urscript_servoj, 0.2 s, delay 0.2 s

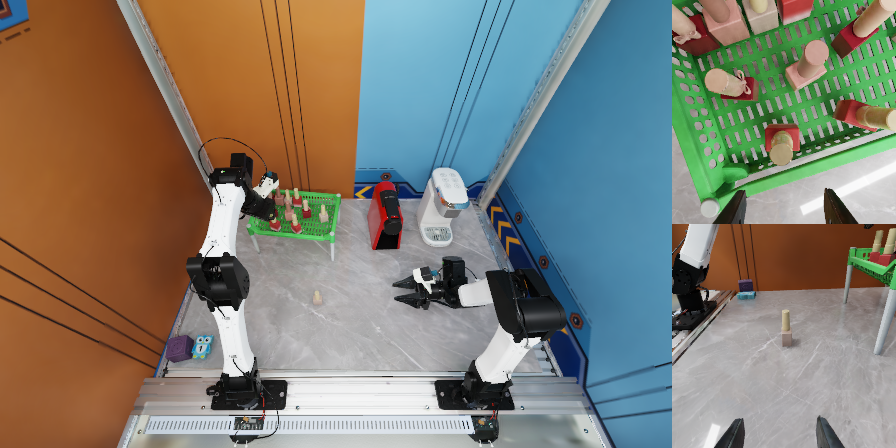R joints 4 103 32 26 -84 -43, 264 -121 97, 1 100 -8, 100 -1 -3, 43. L joints 2 121 133 -80 11 27, 475 296 223, 35 -17 -92, -44 -90 0, 46. Camera -124 66 892, 64 0 -77, 0 -100 -1
servoj([0.0656, 1.7899, 0.5501, 0.4619, -1.4627, -0.7573]) # right
rq_move(140) # right
servoj([0.0418, 2.1193, 2.3208, -1.3958, 0.1965, 0.4662]) # left
rq_move(132) # left

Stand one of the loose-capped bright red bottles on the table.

rq_move(143) # right
servoj([0.0346, 2.1212, 2.2507, -1.3273, 0.1911, 0.4588]) # left
rq_move(131) # left
